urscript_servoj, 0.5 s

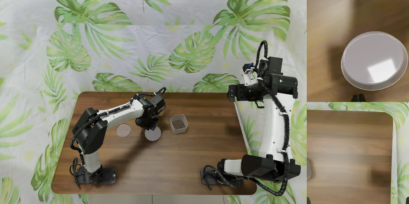R joints -12 78 98 -83 -7 -12, 282 -351 307, 47 2 -88, 3 -100 -1, 94. L joints -48 106 78 -60 0 -23, 233 54 73, 3 -3 -100, -41 -91 1, 1. Camera -143 8 919, 54 2 -84, 1 -100 -2
servoj([-0.2160, 1.3581, 1.7132, -1.4458, -0.1234, -0.2100]) # right
rq_move(0) # right
servoj([-0.8305, 1.8475, 1.3657, -1.0509, 0.0009, -0.4068]) # left
rq_move(253) # left

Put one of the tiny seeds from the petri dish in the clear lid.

servoj([-0.8930, 1.9951, 1.3417, -0.9304, 0.0051, -0.5348]) # left
rq_move(255) # left
